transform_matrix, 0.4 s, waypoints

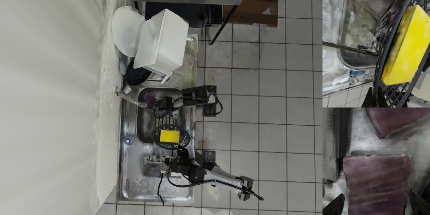R 303 -183 18, 16 -1 -99, -4 -100 0, 88. L 225 88 286, 24 -59 -77, 25 -73 64, 5. Camera 345 -62 1480, 0 -8 -100, -100 -4 0
right matrix: 0.986 -0.038 0.163 0.303 -0.037 -0.999 -0.009 -0.183 0.163 0.002 -0.987 0.018; gripper: 0.088
left matrix: 0.938 0.246 0.242 0.225 0.344 -0.727 -0.594 0.088 0.030 0.641 -0.767 0.286; gripper: 0.005

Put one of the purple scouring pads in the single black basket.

right matrix: 0.984 -0.055 0.167 0.304 -0.054 -0.998 -0.011 -0.183 0.167 0.002 -0.986 0.017; gripper: 0.083
left matrix: 0.938 0.246 0.243 0.225 0.345 -0.728 -0.593 0.088 0.030 0.640 -0.768 0.285; gripper: 0.000
